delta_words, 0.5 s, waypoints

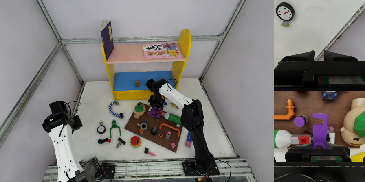R 122 780 502, -1 100 1, -91 -2 42, 30. L -363 662 304, -22 91 34, -86 -2 -51, 17. Camera 877, -1 76 65, 100 2 0

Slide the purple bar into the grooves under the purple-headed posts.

R right 3 down 2 near 3 tipnear 1 tipright 1 close 12 L right 0 tipaway 0 close 1
